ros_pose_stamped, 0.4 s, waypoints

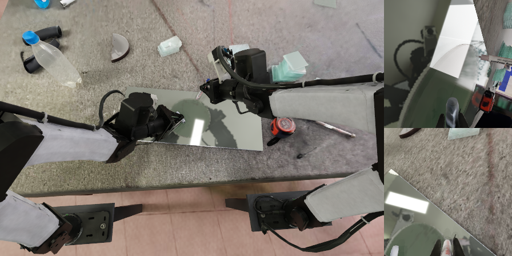R 385 -82 70, 52 58 -62, 49 -80 -34, 10. L 297 3 25, 42 -70 -57, 31 -49 82, 12. Camera 57 -6 571, 35 -5 -93, -6 -100 3
right_pose: {position: {x: 0.3846, y: -0.0824, z: 0.0704}, orientation: {x: -0.883, y: -0.173, z: -0.348, w: 0.262}}
right_gripper: {position: 0.0102}
left_pose: {position: {x: 0.2973, y: 0.0028, z: 0.0250}, orientation: {x: 0.853, y: 0.243, z: 0.121, w: 0.445}}
left_gripper: {position: 0.0117}

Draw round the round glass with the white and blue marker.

right_pose: {position: {x: 0.3546, y: -0.1109, z: 0.0557}, orientation: {x: -0.902, y: -0.128, z: -0.335, w: 0.240}}
right_gripper: {position: 0.0000}
left_pose: {position: {x: 0.2865, y: 0.0164, z: 0.0008}, orientation: {x: 0.869, y: 0.257, z: 0.108, w: 0.410}}
left_gripper: {position: 0.0000}
